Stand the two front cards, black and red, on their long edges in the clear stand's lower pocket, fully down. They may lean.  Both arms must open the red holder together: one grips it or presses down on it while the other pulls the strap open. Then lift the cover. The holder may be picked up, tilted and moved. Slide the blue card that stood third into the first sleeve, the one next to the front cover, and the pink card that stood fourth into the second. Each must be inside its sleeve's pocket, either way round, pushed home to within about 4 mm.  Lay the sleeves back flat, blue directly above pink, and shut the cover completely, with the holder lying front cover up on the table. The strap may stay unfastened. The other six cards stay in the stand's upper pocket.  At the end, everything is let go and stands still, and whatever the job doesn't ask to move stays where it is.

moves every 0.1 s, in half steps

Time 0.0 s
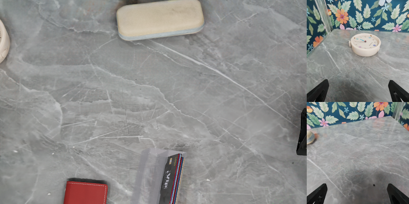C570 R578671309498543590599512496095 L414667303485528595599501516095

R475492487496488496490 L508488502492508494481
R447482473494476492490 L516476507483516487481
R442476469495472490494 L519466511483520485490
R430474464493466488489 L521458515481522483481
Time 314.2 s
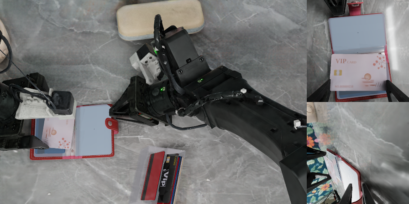C570 R482686313422563495563577496017 L453681306545589494494497400085

R469420508507494514500
R461422510509494517500
R455424513513494521500
R451426513513494523500
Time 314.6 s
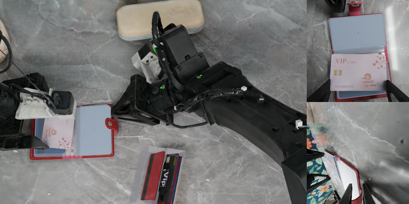C570 R482686313425566495566575494017 L453681306545589494494497400085

R445428511513494525500
R441428513513494525500
R443430515513494525500
R449432519515494525500
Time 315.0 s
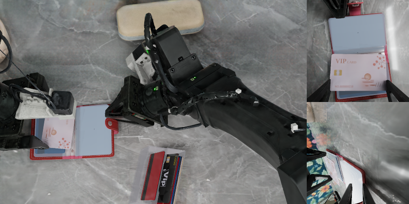C570 R479685312425566495566575495017 L453681306545589494494497400085

R457436518513494525500
R461440518513494525500
R461440518513494525500
R461440518513492525500
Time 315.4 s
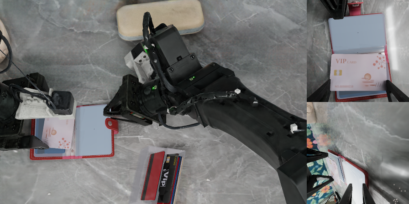C570 R479683313424565496565576495017 L453681306545589494494497400085

R463442514511492525500
R469452508509492521500
R480472501505494514500
R490484497502496508500
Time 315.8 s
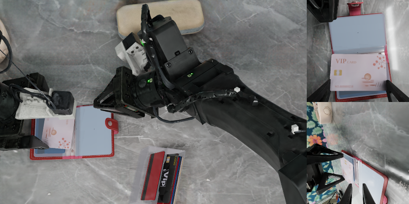C570 R475678314419559496559581500017 L453681306545589494494497400085

R496490500
R500496500
hold
hold
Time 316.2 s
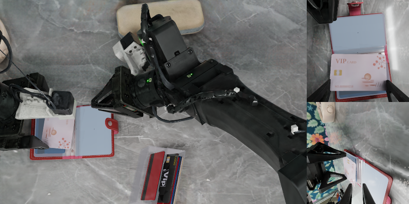C570 R474677314418557496557582501017 L453681306545589494494497400085

hold
R502512502
R502524502
R504532502
R508542498
R512550497
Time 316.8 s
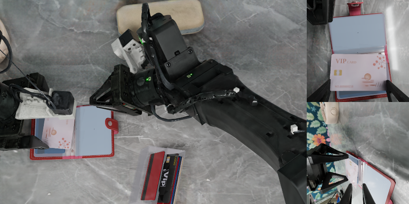C570 R473676315417556497556583503017 L453681306545589494494497400085

R518556493494502494500
R518552493494502494500
R518550493494500494500
R518550495494500496500
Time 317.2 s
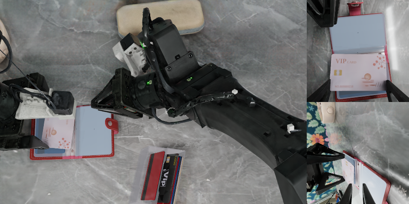C570 R474679315417556497556583502017 L453681306545589494494497400085

R516548495494500496500
R518550493494500496500
R520550493496500494500
R520548493496500494500
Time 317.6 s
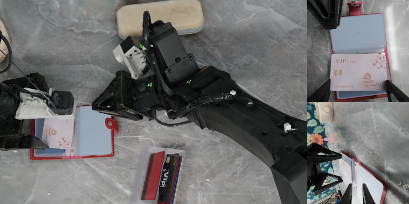C570 R474681314417556496556583503017 L453681306545589494494497400085

R520544495496500494500
R518540497496500496500
R518540497494502496500
R518540495494502496500
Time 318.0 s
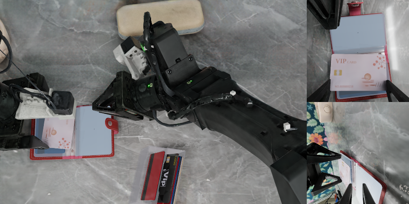C570 R474681314417556497555583503017 L453681306545589494494497400085

R518540495494502494500
R516534495494500494500
R510522497
R510524497496502494500
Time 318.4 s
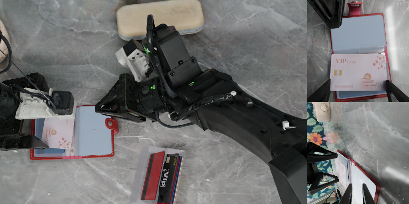C570 R475683314417555496555584503017 L453681306545589494494497400085

R510522497496502494500
R510522497496502494500
R510522497496502494500
R510522497496502492500
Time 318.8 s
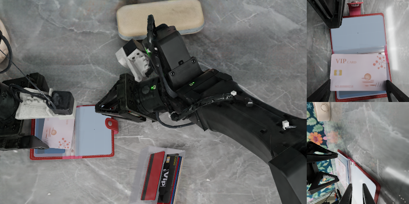C570 R475683314416555495554584504017 L453681306545589494494497400085

R508522496494504494500
R508520496494502494500
R508520496494502494500
R508520496494502494500
R508518496494502494500
R508518496494502494500
R508518496494502494500
R506518496496502494500
R506516496496502494500
R506516496496502494500
R506518496496502494500
R506518496496502494500
R506518496496502494500
R508518496494502494500 L496506498
R508518496494502494500 L494510494502498500500
R508518496496502494500 L494512494
R506518496496502494500 L492512496
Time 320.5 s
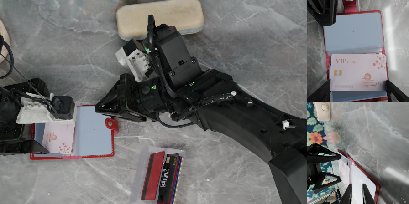C570 R475683314416554495554584504017 L453683304545589493494495400085

R506518496496502494500 L494504504506496500500
R508518496496502494500 L498502506506498500500
R508518496496502494500 L504498504506498500500
R508518496494502494500 L504498504
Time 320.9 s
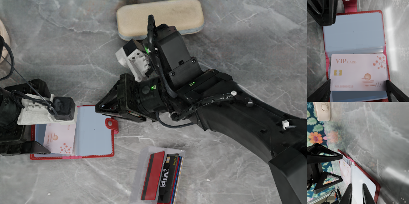C570 R475683314416554495554584504017 L453684304546588494494496400085

R508518496494502494500 L504498504504496502500
R508518496494502494500 L502498504504498504500
R506518496496502494500
R506518496496502494500
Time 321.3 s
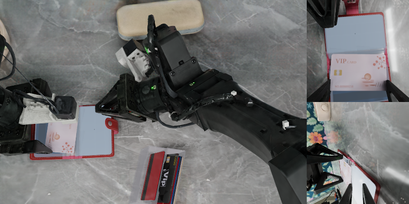C570 R475683314416554495554584504017 L454684304546588494495496400085

R506516498496502494500 L498498502
R506518496496502494500 L496498504
R506518496496502494500 L496498502
R506518496496502494500 L496498502
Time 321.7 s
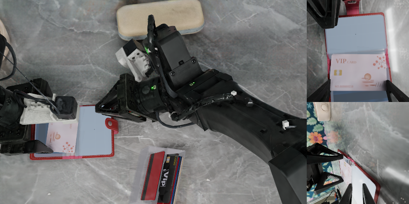C570 R475683314416554495554584504017 L454684304546588495495497400085

R508518496496502494500 L496498502
R508518496494502494500 L496496502
R508518496494502494500 L496496502
R506518496494502494500 L496496502
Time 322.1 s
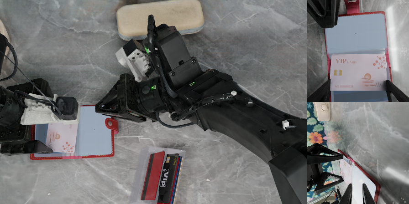C570 R475683314416554495554584504017 L454684304545589495495497400085

R506518496496502494500 L496496500
R506518496496502494500
R506516496496502494500
R506518496496502494500
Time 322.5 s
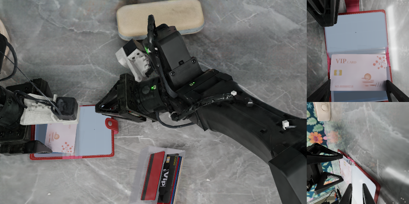C570 R475683314416554495554584504017 L454684304544590495495497400085

R508518496496502494500
R506518496496502494500
R508518496494502494500 L502496500
R508518496494502494500 L502494500
R506518496494502494500 L502494500
R506518496496502494500 L502494500
R506516498496502494500 L502494500
R506516498496502494500 L502494502
R506518496496504494500 L502496502
